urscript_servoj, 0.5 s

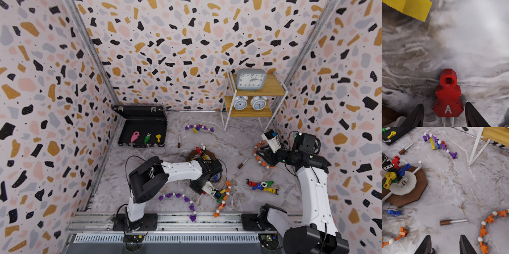R joints -20 59 59 -58 -39 -43, 258 -283 238, 61 45 -65, 59 -81 0, 29. L joints -63 111 72 -51 -1 64, 159 -3 21, 2 -2 -100, -80 60 -3, 47. Camera -129 62 879, 64 -2 -77, 0 -100 2
servoj([-0.3484, 1.0281, 1.0375, -1.0082, -0.6860, -0.7552]) # right
rq_move(176) # right
servoj([-1.0985, 1.9306, 1.2608, -0.8848, -0.0120, 1.1213]) # left
rq_move(126) # left

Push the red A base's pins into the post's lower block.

rq_move(174) # right
servoj([-1.0996, 1.9376, 1.2531, -0.8745, -0.0141, 1.1375]) # left
rq_move(125) # left
